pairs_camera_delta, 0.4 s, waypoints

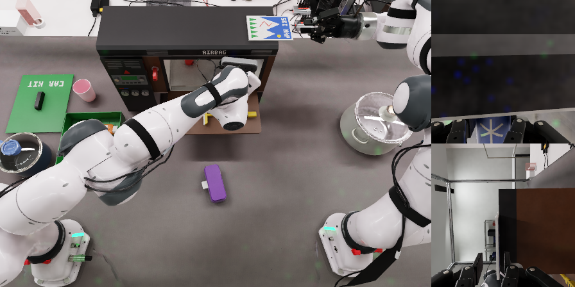R 310 -402 884, -100 2 -4, -3 39 92, 32. L 89 -362 1004, 9 -88 47, 100 10 -1, 45. Camera 1049, 3 -39 -92

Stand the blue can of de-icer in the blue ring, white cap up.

R: position x=+0 y=+0 z=+0 grip=-1 | L: position x=-2 y=+1 z=+0 rotation rx=-0.1 ry=-0.2 rz=-0.2 grip=-19
